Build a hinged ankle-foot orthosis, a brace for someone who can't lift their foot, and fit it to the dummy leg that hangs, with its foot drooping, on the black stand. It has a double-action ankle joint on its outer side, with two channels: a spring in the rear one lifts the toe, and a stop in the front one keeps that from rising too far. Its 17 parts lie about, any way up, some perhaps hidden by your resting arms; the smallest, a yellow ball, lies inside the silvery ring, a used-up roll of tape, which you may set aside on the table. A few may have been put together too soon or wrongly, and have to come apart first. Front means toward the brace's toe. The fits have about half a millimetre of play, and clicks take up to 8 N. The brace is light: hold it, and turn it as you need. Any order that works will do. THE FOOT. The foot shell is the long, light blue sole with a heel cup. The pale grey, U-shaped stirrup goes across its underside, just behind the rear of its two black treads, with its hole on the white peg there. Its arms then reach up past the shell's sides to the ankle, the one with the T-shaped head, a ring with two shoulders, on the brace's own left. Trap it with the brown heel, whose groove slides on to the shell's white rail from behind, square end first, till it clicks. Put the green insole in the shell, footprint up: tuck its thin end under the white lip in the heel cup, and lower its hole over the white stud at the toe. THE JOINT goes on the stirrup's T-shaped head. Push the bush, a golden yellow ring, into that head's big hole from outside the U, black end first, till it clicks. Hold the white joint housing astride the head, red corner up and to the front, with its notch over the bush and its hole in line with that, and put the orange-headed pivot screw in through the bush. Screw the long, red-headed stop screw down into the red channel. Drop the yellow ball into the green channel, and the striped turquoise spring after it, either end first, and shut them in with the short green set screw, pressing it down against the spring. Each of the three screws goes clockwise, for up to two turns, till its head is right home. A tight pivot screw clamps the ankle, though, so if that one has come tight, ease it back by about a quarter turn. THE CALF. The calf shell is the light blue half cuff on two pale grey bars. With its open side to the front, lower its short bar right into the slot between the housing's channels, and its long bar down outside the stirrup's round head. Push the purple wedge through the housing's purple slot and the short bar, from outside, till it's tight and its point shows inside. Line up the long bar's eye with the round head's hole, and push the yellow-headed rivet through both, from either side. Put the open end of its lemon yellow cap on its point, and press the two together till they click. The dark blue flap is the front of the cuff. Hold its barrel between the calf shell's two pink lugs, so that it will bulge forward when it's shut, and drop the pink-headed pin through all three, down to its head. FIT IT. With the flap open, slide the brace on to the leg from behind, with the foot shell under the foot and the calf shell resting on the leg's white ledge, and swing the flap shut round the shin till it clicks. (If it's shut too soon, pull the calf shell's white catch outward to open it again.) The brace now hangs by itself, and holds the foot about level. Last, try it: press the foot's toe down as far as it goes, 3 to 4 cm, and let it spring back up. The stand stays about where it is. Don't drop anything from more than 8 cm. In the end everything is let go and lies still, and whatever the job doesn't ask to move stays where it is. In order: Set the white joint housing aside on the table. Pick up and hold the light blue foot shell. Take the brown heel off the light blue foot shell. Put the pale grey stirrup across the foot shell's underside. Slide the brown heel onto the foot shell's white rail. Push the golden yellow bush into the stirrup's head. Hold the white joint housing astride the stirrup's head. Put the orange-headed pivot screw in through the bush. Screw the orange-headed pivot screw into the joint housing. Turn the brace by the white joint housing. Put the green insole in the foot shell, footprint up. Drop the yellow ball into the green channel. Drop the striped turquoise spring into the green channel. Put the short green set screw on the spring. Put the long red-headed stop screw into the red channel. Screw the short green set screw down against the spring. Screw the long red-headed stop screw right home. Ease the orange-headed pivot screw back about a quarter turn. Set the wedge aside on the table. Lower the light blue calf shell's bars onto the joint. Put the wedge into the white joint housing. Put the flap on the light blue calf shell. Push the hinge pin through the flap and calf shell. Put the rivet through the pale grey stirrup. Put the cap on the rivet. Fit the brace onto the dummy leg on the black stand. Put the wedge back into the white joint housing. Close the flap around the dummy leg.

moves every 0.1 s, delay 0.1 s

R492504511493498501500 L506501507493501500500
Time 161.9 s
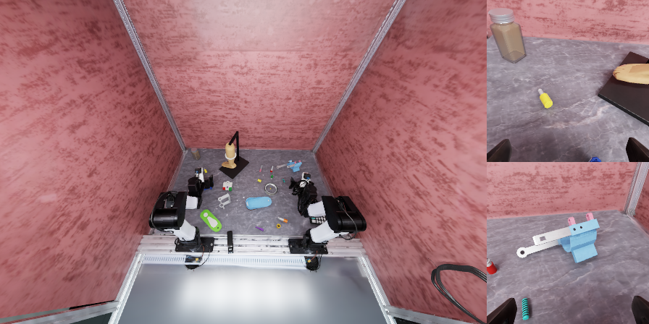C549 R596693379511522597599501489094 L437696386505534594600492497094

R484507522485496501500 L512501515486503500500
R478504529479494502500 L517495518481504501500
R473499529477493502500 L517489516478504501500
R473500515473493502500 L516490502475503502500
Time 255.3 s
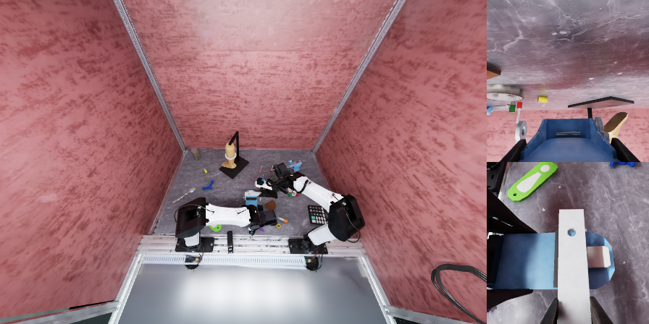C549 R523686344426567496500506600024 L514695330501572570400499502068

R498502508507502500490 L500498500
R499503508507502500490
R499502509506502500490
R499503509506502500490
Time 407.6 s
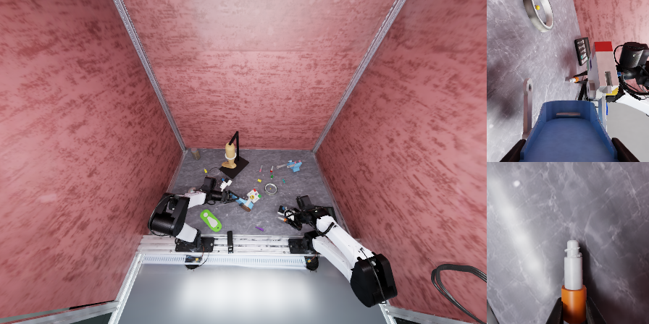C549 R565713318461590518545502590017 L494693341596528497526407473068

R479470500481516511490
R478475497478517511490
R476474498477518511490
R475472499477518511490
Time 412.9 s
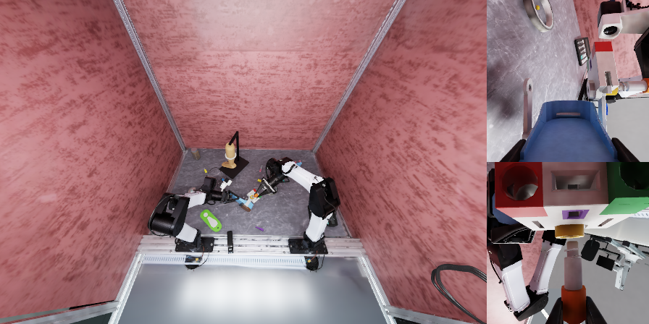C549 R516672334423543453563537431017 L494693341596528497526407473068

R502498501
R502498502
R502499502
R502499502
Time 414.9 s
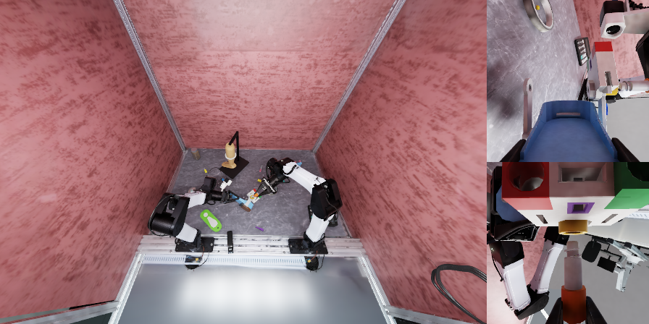C549 R516672334422544455562538431017 L494693341596528497526407473068

hold
hold
hold
hold
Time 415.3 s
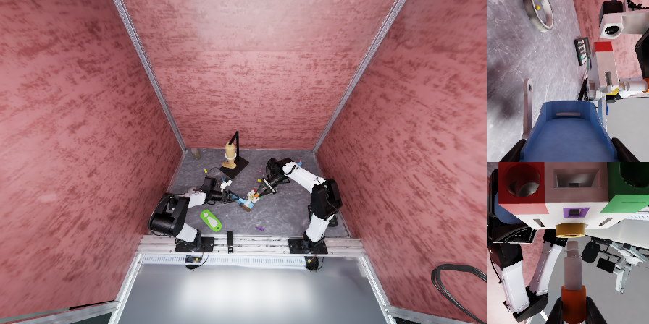C549 R517672334423545455562538431017 L494693341596528497526407473068

R500502501
R499504502
R499506502
R498508502
R497510502
R496511503
R497512504
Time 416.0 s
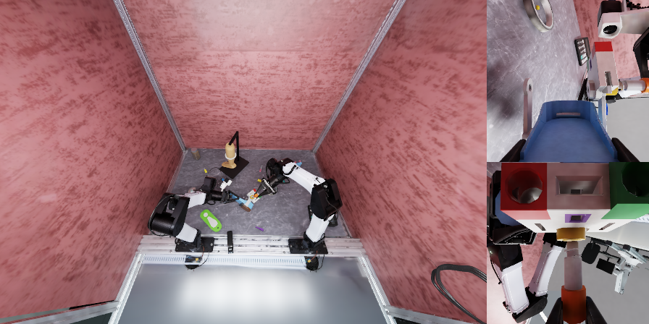C549 R516673334423545456562539432017 L494693341596528497526407473068

R498513505498501499490
R498515504497501498490
R496516503497500498490
R496517503497500498490
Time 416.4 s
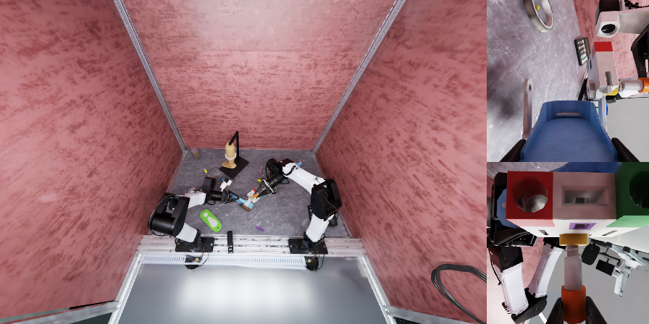C549 R516674335422545456562540432017 L494693341596528497526407473068

R496517504497500499490
R497516504497500499490
R498513504497501499490
R498511503497501499490
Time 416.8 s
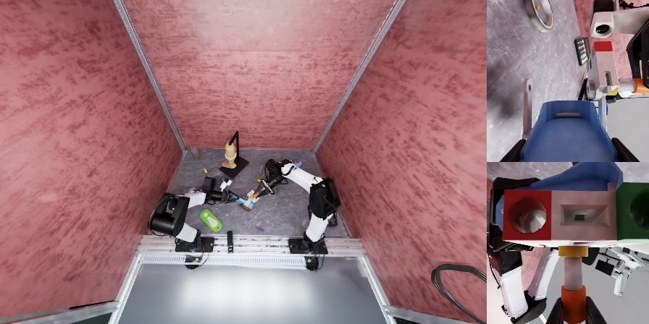C549 R515676335423545456562540432017 L494693341596528497526407473068

R499510502
R499509502
R499509502
R499508502
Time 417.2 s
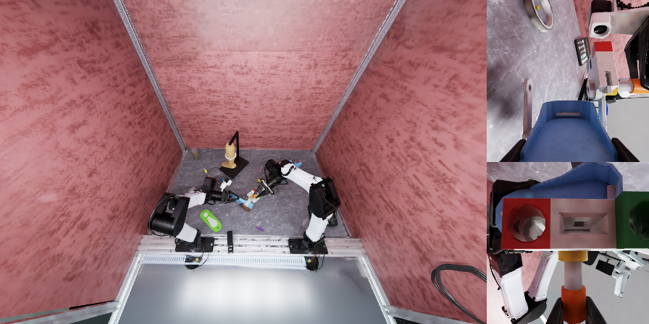C549 R515677335423545456562539432017 L494693341596528497526407473068

R499506502
R500500500500500500490
R500500500
hold
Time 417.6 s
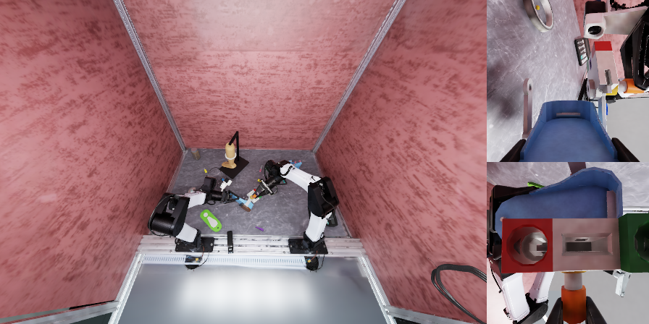C549 R514678336422545455562539431017 L494693341596528497526407473068

hold
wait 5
R500499500500500500515
R500499500500500500515
R500499500500500500513
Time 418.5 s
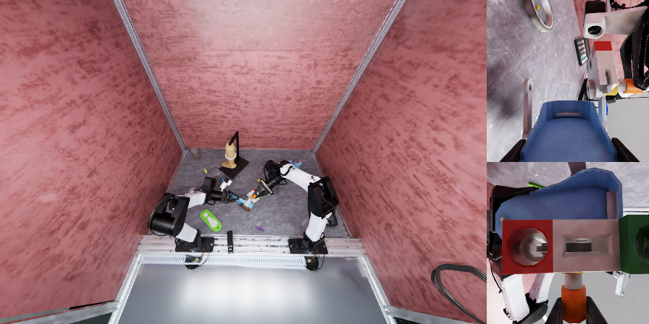C549 R514678336422545456562539431030 L494693341596528497526407473068

hold
hold
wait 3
R504497502
R508495504
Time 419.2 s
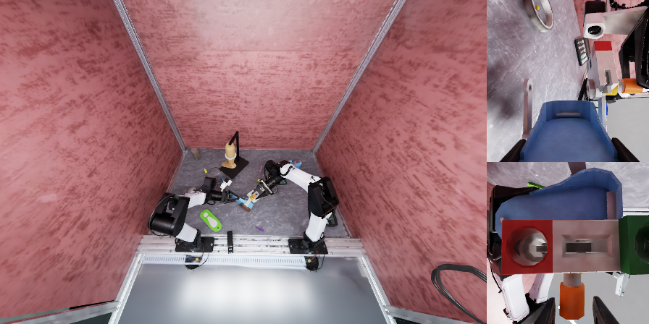C549 R515678335423545455562538431031 L494693341596528497526407473068

R510494506
R509493509
R508494509
R508496507
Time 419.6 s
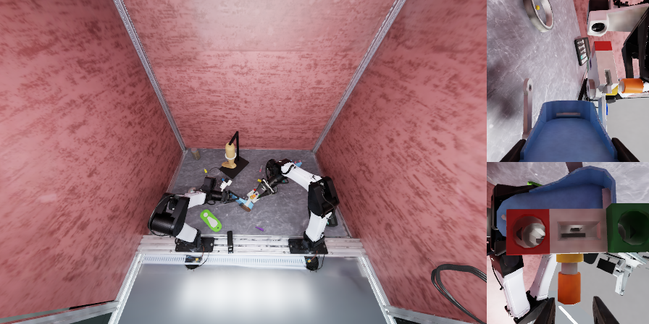C549 R517676337423545455562538431031 L494693341596528497526407473068

R508496507
R508496507
R505497505
R503498503
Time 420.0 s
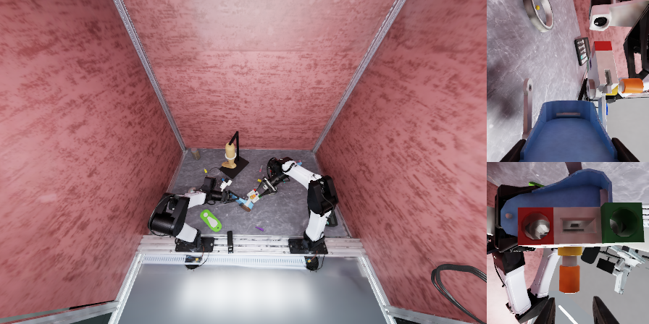C549 R519675338423545455562538431031 L494693341596528497526407473068

R501498503
R501499504
R501499504
R501499503
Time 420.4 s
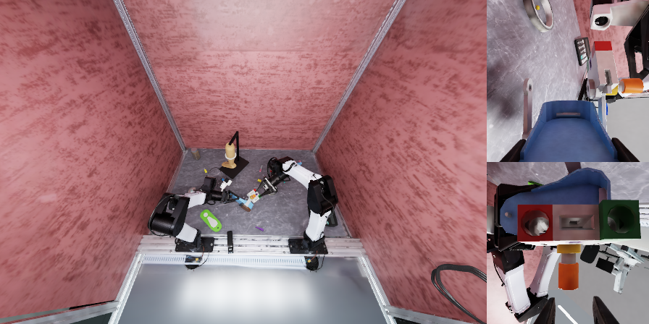C549 R519675338423545455562538432031 L494693341596528497526407473068

R501500502
hold
hold
hold
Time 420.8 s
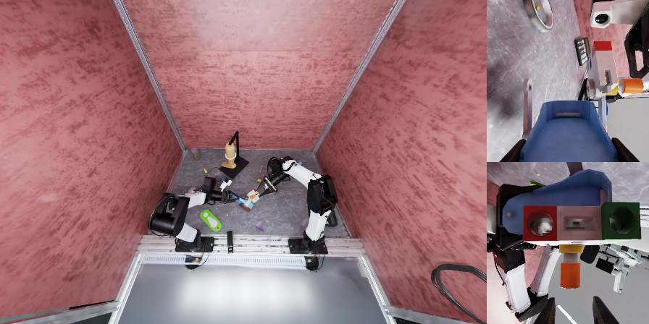C549 R520675338423545455562539432031 L494693341596528497526407473068

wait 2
R499485499
R498471497502499500500
R498471494508494502500
R499478489514490502500
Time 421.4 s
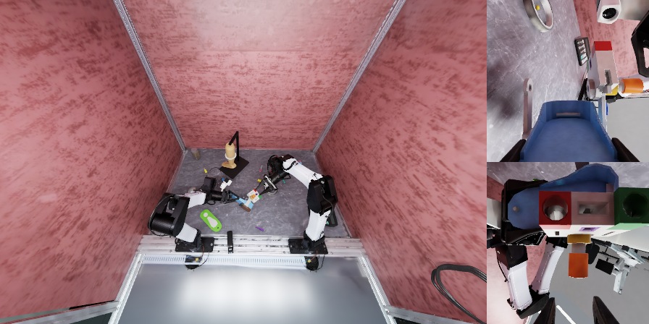C549 R519670340423546456562542434031 L494693341596528497526407473068

R501488485518486503500
R500493483522484504500
R500493484524482505500
R500493485526482506500
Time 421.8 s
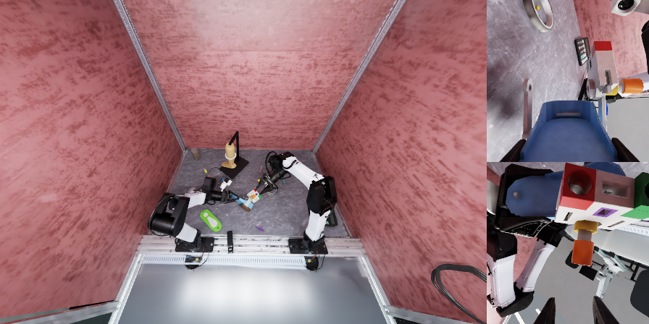C549 R519669337428551454569552450031 L494693341596528497526407473068

R500493487526481506500
R501494487526481507500
R501494489526481507500
R501493489526481507500
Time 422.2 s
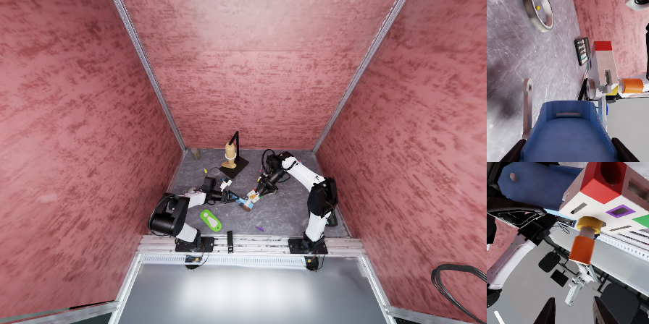C549 R519670335434558453573563474031 L494693341596528497526407473068

R500493489527480507500
R500493490527480508500
R500493492527479508500
R500493494526479508500
